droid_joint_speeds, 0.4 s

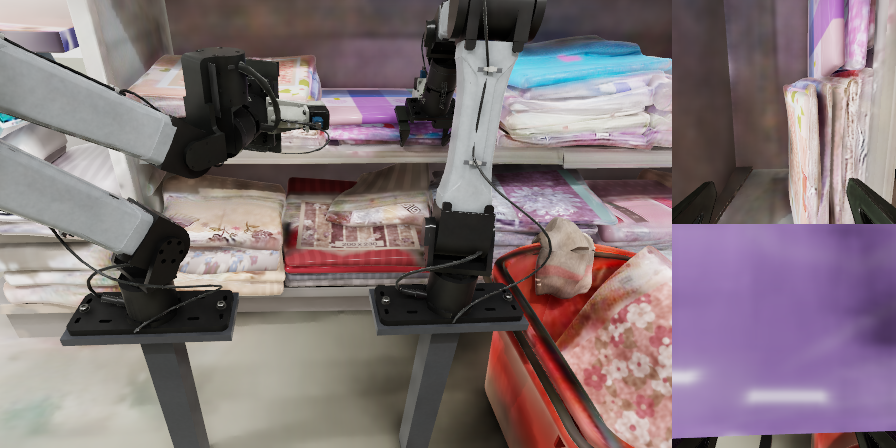R joints -10 105 79 -43 -4 -11, 413 -262 -8, 35 0 -94, 3 -100 1, 92. L joints -43 48 12 35 -27 90, 272 50 122, 96 -28 0, 0 1 -100, 92. Camera -415 3 319, 84 -8 -54, -8 -100 3

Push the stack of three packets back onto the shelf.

[-0.02, -0.06, -0.03, -0.07, 0.00, -0.01, 0.00, 0.00, 0.00, 0.00, 0.00, 0.00, 0.00, 0.00]
